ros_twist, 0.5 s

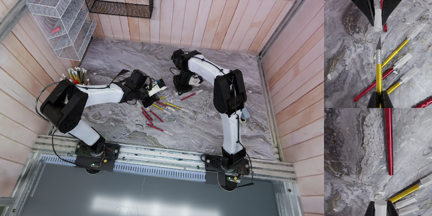R 336 -57 60, -7 9 -99, -89 -45 2, 11. L 274 57 76, 33 -61 -72, -88 -47 0, 6. Camera -192 -1 850, 47 3 -88, 11 -99 2

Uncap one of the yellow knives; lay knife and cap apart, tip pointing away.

right_twist: {linear: {x: 0.017, y: -0.030, z: 0.003}, angular: {x: -0.05, y: -0.02, z: 0.01}}
right_gripper: {position: 0.000}
left_twist: {linear: {x: -0.007, y: 0.013, z: 0.000}, angular: {x: 0.01, y: 0.00, z: -0.01}}
left_gripper: {position: 0.000}
